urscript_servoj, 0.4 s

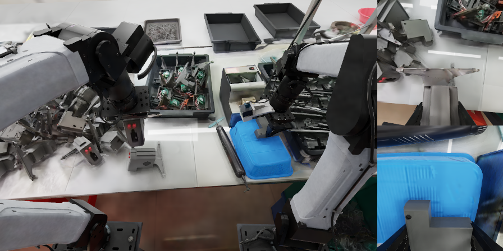R joints -6 106 76 -62 -8 -108, 327 -242 76, -2 15 -99, 98 19 1, 73. L joints -25 75 70 -68 -13 -33, 260 148 199, 35 8 -93, 16 -99 -2, 40. Camera -73 -6 569, 63 2 -78, 2 -100 -1
servoj([-0.1134, 1.8500, 1.3284, -1.0859, -0.1444, -1.8827]) # right
rq_move(59) # right
servoj([-0.4429, 1.3033, 1.2160, -1.1892, -0.2225, -0.5747]) # left
rq_move(147) # left

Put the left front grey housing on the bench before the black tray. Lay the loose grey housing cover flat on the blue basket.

servoj([-0.1233, 1.8602, 1.3202, -1.0935, -0.1406, -1.8850]) # right
rq_move(169) # right
servoj([-0.6373, 1.5676, 1.2381, -0.9081, -0.2568, -0.6202]) # left
rq_move(255) # left
